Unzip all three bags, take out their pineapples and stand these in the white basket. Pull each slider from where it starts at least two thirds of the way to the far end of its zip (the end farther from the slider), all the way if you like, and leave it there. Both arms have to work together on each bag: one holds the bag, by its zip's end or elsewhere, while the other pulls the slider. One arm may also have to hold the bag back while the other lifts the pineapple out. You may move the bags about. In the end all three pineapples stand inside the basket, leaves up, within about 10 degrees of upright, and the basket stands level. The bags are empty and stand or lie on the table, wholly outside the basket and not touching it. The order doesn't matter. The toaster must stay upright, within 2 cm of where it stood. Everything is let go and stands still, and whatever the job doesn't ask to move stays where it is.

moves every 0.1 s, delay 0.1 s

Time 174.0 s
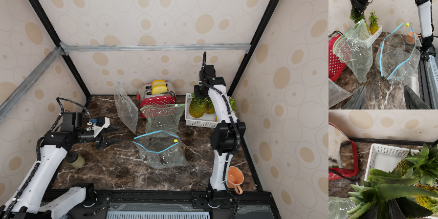C550 R549658408499582557600498504016 L443647332590536524525499403058

R508498496
R508495496
R507492495
R507490495
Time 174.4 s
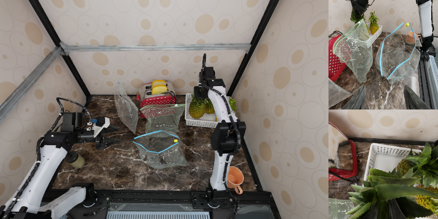C550 R550660409499582557600498504016 L443647332590536524525499403058

R507491494
R507492493
R507492493
R506493494
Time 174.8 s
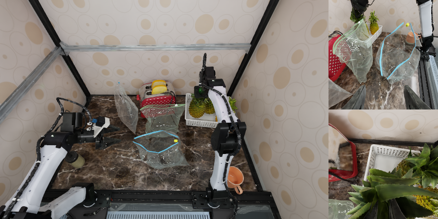C550 R550659409499581558600498504016 L443647332590536524525499403058

R504496495
R502500496
R500503497
R500503498
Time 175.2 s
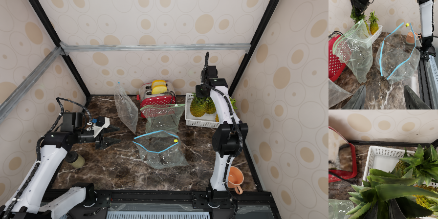C550 R551657408500581559600498503016 L443647332591535523525499403058

R500502499
hold
hold
hold
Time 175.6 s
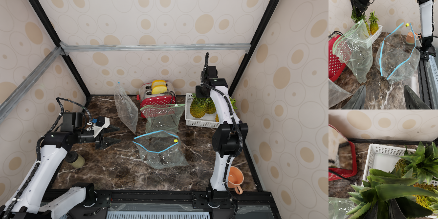C550 R551658407500581558600499503016 L443647332591535523525499403058

hold
R499515501
R499530501
R498539502
R498533505
R498522508505500500490
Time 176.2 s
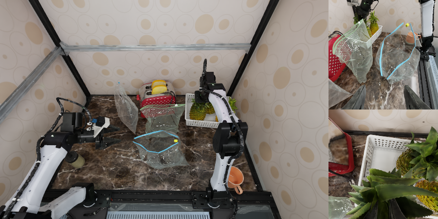C550 R551669405500584554600499503016 L443647332591535523525499403058

R499512507506500500490
R499508506505500500490
R499508507503500500490
R499508506
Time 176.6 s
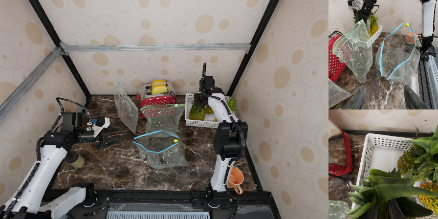C550 R551672406500582557600499502016 L443647332591535523525499403058

R499508505501500499540
R499509504501500499540
R499509503500500499540
R499511500499500499515
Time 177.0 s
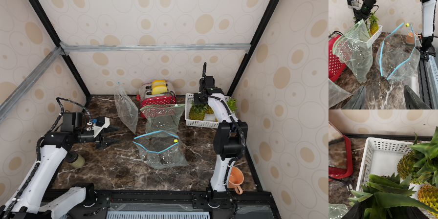C550 R551671407500581559600499502057 L443647332591535523525499403058

R499511499498499499509
R499510499
R499506499
R499505500
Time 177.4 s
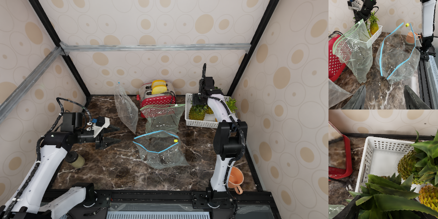C550 R551673407500581559600499502068 L443647332591535523525499403058

R500505499
R500504499
R500504500
R500488491
R500473483
R501459475
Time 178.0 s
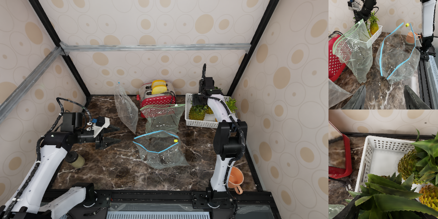C550 R551674406500581558600499502068 L443647332591535523525499403058

R503443469
R507433466505502500500
R510434463507503500500
R514443459508504500500
